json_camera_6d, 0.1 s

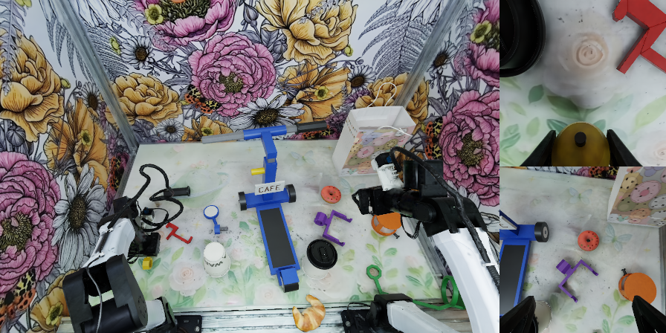R 342 79 711, -14 -3 99, 98 -16 14, 94. L -330 277 830, -3 55 83, 100 0 4, 50. Camera 860, 0 -64 -77
{"right": {"position": [0.342, 0.079, 0.711], "rotation": [-0.150, -0.987, -0.050, 0.978, -0.155, 0.138], "gripper": 0.094}, "left": {"position": [-0.330, 0.277, 0.830], "rotation": [-0.025, -0.832, 0.554, 0.999, -0.005, 0.039], "gripper": 0.050}}

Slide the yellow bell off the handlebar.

{"right": {"position": [0.342, 0.079, 0.711], "rotation": [-0.149, -0.988, -0.049, 0.978, -0.155, 0.139], "gripper": 0.094}, "left": {"position": [-0.327, 0.290, 0.835], "rotation": [-0.026, -0.816, 0.577, 1.000, -0.021, 0.017], "gripper": 0.038}}
